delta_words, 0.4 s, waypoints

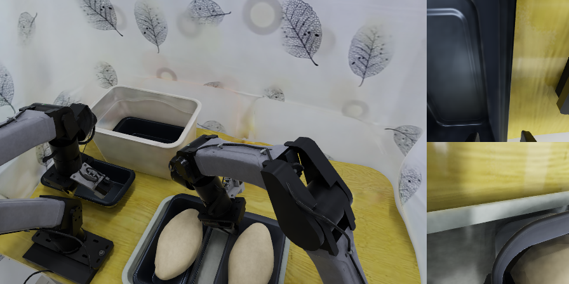R 49 641 339, 37 92 -13, 87 -39 -30, 7. L -365 610 444, -21 98 3, -34 -5 -94, 34. Camera 692, 0 70 71, 100 0 0

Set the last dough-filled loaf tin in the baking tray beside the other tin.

R close 7 L left 8 down 40 away 4 tipaway 0 open 1
